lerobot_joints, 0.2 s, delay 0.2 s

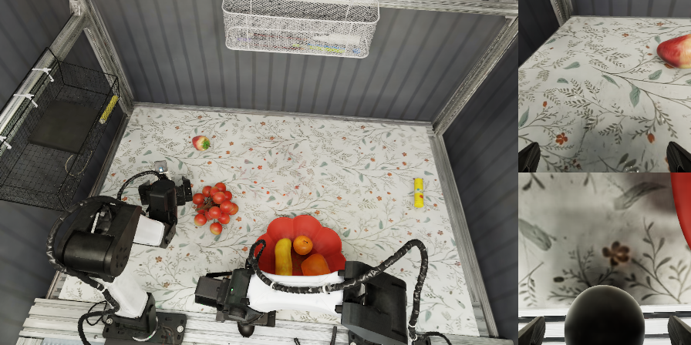R joints 81 115 78 -54 1 84, 49 51 29, 0 -2 -100, -2 -100 2, 95. L joints -4 100 25 48 -22 -4, 396 336 58, 85 31 -42, 29 -95 -10, 96. Camera -80 20 905, 53 3 -84, 8 -100 1
{"right_j1.pos": 81.5, "right_j2.pos": 114.7, "right_j3.pos": 78.3, "right_j4.pos": -54.4, "right_j5.pos": 0.8, "right_j6.pos": 83.5, "right_grip.pos": 99, "left_j1.pos": -4.2, "left_j2.pos": 99.8, "left_j3.pos": 24.8, "left_j4.pos": 48.4, "left_j5.pos": -21.6, "left_j6.pos": -4.3, "left_grip.pos": 99}

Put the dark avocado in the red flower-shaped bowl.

{"right_j1.pos": 81.3, "right_j2.pos": 115.2, "right_j3.pos": 76.8, "right_j4.pos": -51.9, "right_j5.pos": 0.3, "right_j6.pos": 82.5, "right_grip.pos": 99, "left_j1.pos": -4.2, "left_j2.pos": 99.8, "left_j3.pos": 24.8, "left_j4.pos": 48.4, "left_j5.pos": -21.6, "left_j6.pos": -4.3, "left_grip.pos": 99}
